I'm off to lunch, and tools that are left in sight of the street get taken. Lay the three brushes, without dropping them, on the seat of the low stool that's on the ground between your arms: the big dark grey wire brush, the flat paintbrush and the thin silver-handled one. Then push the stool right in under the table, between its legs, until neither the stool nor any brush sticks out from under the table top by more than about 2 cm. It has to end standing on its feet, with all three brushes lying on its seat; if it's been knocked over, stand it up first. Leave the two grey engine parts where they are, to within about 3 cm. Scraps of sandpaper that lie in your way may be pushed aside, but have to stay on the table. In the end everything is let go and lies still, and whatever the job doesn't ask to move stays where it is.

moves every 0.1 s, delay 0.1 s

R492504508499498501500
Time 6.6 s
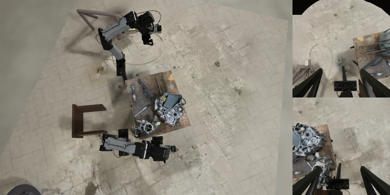C575 R525765239546589504505502400092 L511762430549587502505499400093

R484508516498496503500
R475511525497493504500
R470510528497493503500
R468511528497493503500
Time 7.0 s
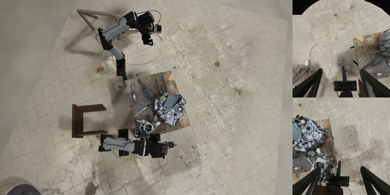C575 R520769245541591506512501401092 L511762430549587502505499400093

R476508519498496502500
R477509518498497502500
R475512520498496503500
R469515525498494504500
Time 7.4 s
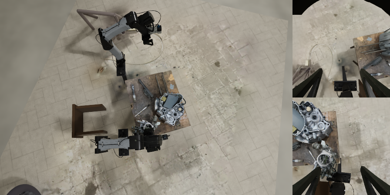C575 R512773253537593507520500402092 L511762430549587502505499400093

R477510517499497502500
R477510516499497502500
R474513518498496503500
R468516521498494504500
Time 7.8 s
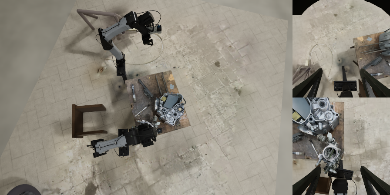C575 R503777261532594509529499404092 L511762430549587502505499400093

R477511514499497502500
R477511513499497502500
R474514515499495503500
R470517518499494503500
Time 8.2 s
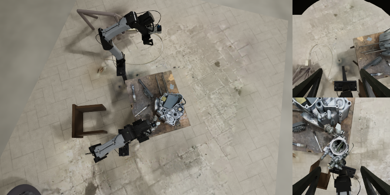C575 R494782267527596510539499408092 L511762430549587502505499400093

R469518517499494503500
R468518517499494503500
R472516515499496502500
R472516515500496502500
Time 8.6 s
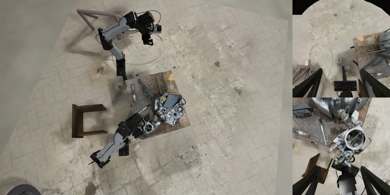C575 R483789274521597512551499414092 L511762430549587502505499400093

R471517515500496502500
R473516514500496502500
R472516514500496501500
R471517515501496501500
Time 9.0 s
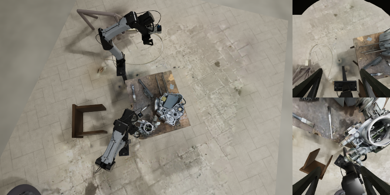C575 R472795279515598512561500421092 L511762430549587502505499400093

R471517514501496502500
R470517512500497502500
R467518511500496502500
R465519511500495502500
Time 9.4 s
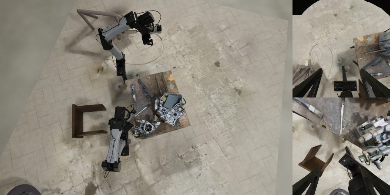C575 R461800284512598514570502428092 L511762430549587502505499400093

R465519509499496502500
R464519508499496502500
R463519507499496502500
R473515504
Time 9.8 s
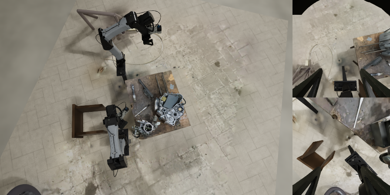C575 R449807288508599514577503437092 L511762430549587502505499400093

R473514502499498501500
R468516503500496502500
R463519504500494502500
R473515501499497501500
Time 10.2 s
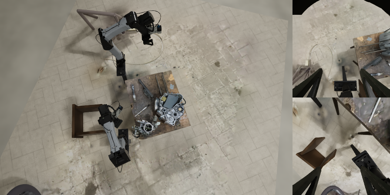C575 R438812290505599514582504443092 L511762430549587502505499400093

R472515499499497501495
R468517500500496501495
R463520500499495501500
R473516499499497501500
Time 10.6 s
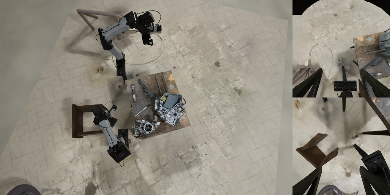C575 R427817291502599514586505449089 L511762430549587502505499400093

R473516499500497501500
R469517499500496501500
R464521499500494501500
R474516498500496500500
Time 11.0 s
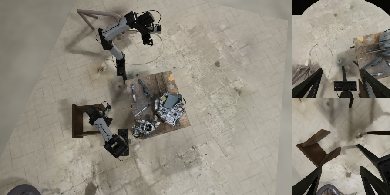C575 R417823292500599515589507455089 L511762430549587502505499400093

R473515499500496501500
R468517500501495502500
R461520500501494502500
R470513499501496501500
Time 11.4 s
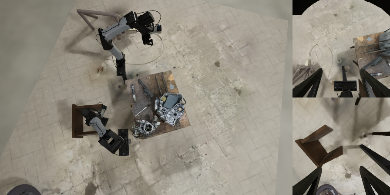C575 R407830291498599515592507461088 L511762430549587502505499400093

R468511501501496502500
R461510505503495504500
R454514505504494505500
R465510503503495503500
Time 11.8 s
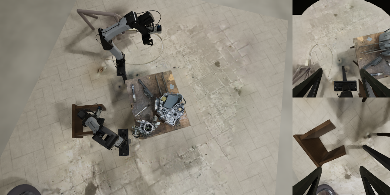C575 R398836291497599515594508467088 L511762430549587502505499400093

R466511503503495503500
R461512505503495504500
R455516504503494504500
R465511503503495503500
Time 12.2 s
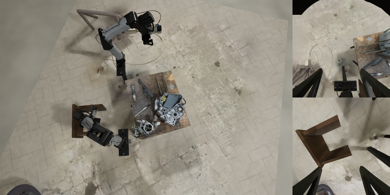C575 R388842291493599516596511474088 L511762430549587502505499400093

R464511502503495503500
R460513503504494504500
R454517503504493504500
R466513502503494502500
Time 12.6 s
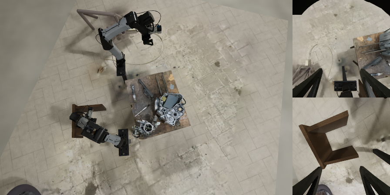C575 R377848291490598517597514480088 L511762430549587502505499400093

R465512502504494503500
R460513503505493504500
R454517502505492504500
R465514501504493502500
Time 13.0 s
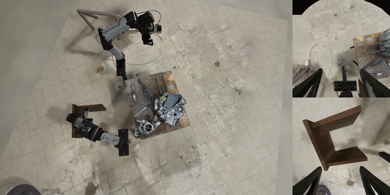C575 R367854291486597518597517485088 L511762430549587502505499400093

R466514501504493502500
R461515502505493503500
R455519501505491504500
R466515500504493502500
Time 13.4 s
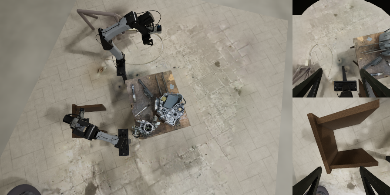C575 R357861291482597519598519492088 L511762430549587502505499400093

R467516500504493502500
R462517501505493503500
R458521500506492504500
R467518498505493502500
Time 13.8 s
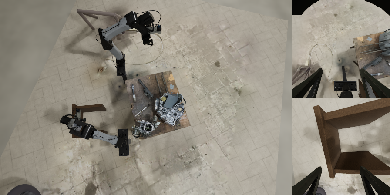C575 R347867291479596520598522498088 L511762430549587502505499400093

R474517499504494502500
R476515502504495502500
R478514503504496502500
R480513501504496502500
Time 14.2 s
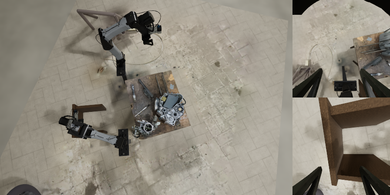C575 R340874291477595520597523504088 L511762430549587502505499400093

R482511500503496502500
R483509500503497501500
R484507501503497501500
R486507500503497501500
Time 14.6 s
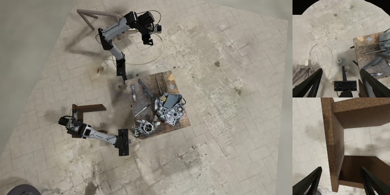C575 R337877291475595521597524506088 L511762430549587502505499400093

R487507499503497501500
R487508499503497501500
R488506499503498501500
R489503500503498501500
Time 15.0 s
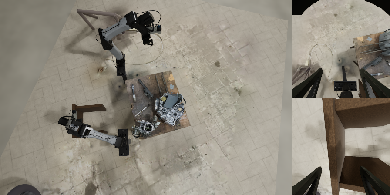C575 R335880291475595521597524507088 L511762430549587502505499400093

R490501500503498502500
R490500500503498502500
R492501500502498501500
R493501499
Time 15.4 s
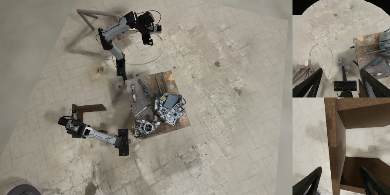C575 R334880291474594521597525508088 L511762430549587502505499400093

R494501499
R497501499
hold
hold
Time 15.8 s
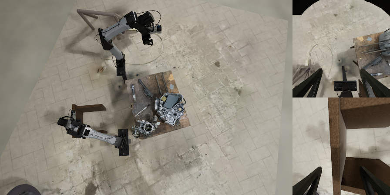C575 R333880291474594522596525510088 L511762430549587502505499400093

hold
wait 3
R496512504
R493521506
R495527507
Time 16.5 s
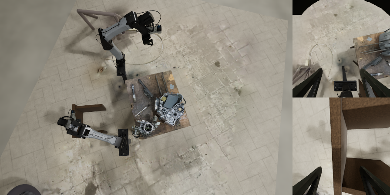C575 R331882291473594522596526510088 L511762430549587502505499400093

R498525506
R498515506
R496509507
R496507507
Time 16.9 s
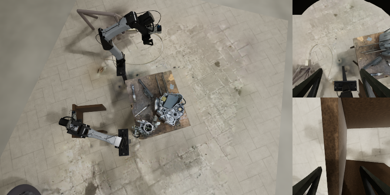C575 R330890292474594522597524510088 L511762430549587502505499400093

R497508507
R499510506
R500508505
R500507505
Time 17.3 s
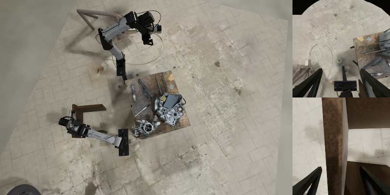C575 R328893292473594522596525511088 L511762430549587502505499400093

R500507505
R500506505
R502504505500501500460
R503501504500501500460
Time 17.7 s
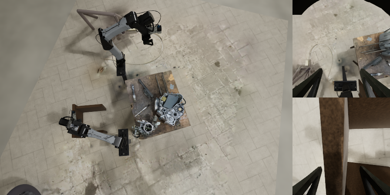C575 R328895293473594522596525511078 L511762430549587502505499400093

R503499505500501500460
R504500504499501499470
R505500504500501499481
R507501505500502498489
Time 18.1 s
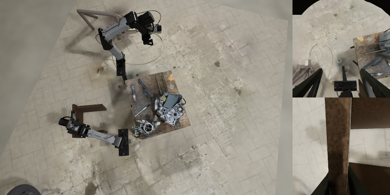C575 R326894293472593522596526512032 L511762430549587502505499400093

R507502505499502498489
R507501505499502498489
R507501505
R505501505
R505501505
R508497505500502501490
R511493505499502503490
R519487505499502504490
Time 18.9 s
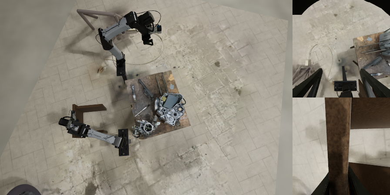C575 R327894292472593522596526512032 L511762430549587502505499400093

R522480507498502506490
R526469508498502508490
R526458509497503511490
R526444509497503513490
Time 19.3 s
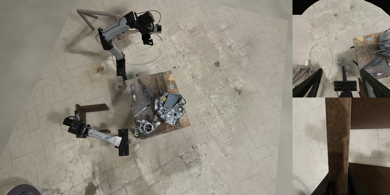C575 R338893293470593522595527513032 L511762430549587502505499400093

R522433509497503515490
R520425508497502516490
R516420507497501517486
R515420507498500519487
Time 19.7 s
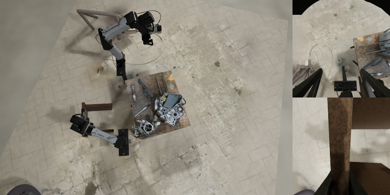C575 R354882295468592522595530510026 L511762430549587502505499400093

R514420507498500522488
R511426503499497524488
R508431503502494525488
R495436507506492525490
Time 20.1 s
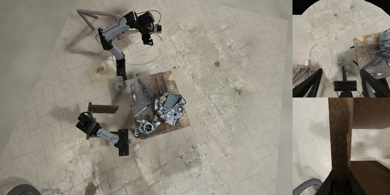C575 R371872293462591514592538503025 L511762430549587502505499400093

R490438503507487526490
R489440497506483528490
R481446487505478526490
R473452478504474523490
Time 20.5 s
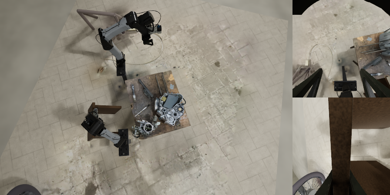C575 R380867291452587511587548507025 L511762430549587502505499400093

R464459472504471521490
R460461468504470520490
R456462465503469521490
R456465460502468520490
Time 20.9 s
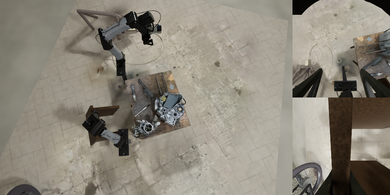C575 R381867283448586501584550522025 L511762430549587502505499400093

R460467459501468519490
R464470460500469518490
R467471460499469516490
R467471460498470516490
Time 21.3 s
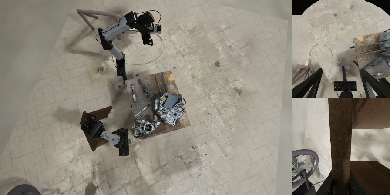C575 R378867273447584488574553542025 L511762430549587502505499400093

R464469458496469517490
R462467456494469519490
R460472456493470520490
R461476458492473520490
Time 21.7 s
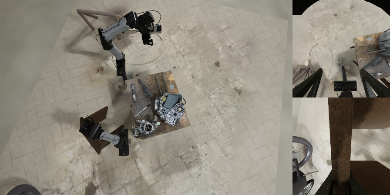C575 R379868265454586479565549558025 L511762430549587502505499400093

R463478462491476519490
R465475468489480518490
R464477471489484518490
R463478473489486518490
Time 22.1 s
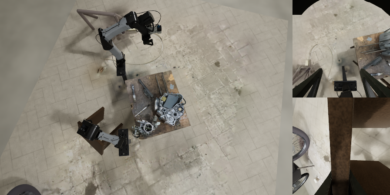C575 R377871260458587474558548566026 L511762430549587502505499400093

R464480472489487518490
R465480473489488517490
R467480474489489516490
R468481474489489515490
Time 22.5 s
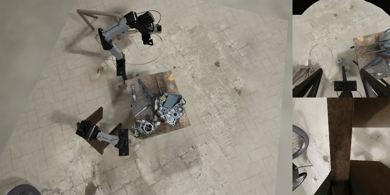C575 R376873258457587474555548569027 L511762430549587502505499400093

R468482474489490515490
R469481475488490515490
R470479477488491514490
R471476477487491514490
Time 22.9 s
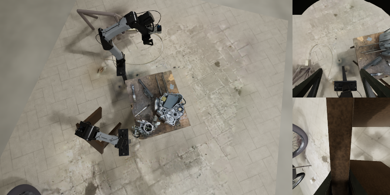C575 R375874257457587475553547570027 L511762430549587502505499400093

R472476477487491514490
R472476477487491514490
R472476478487492514490
R474476477487491513490
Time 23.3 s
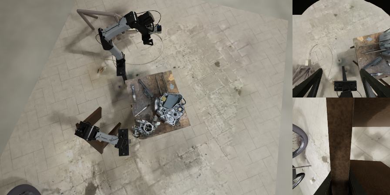C575 R374875257456586475553547570027 L511762430549587502505499400093

R476476477487491513490
R477476477487491513490
R480477477488491512490
R482478478488491512490
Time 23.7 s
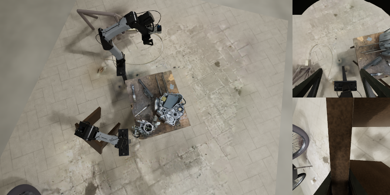C575 R372874257455585474553549570027 L511762430549587502505499400093

R485480480489492510490
R489483484490493508490
R493486487492495506490
R496488489494496505490
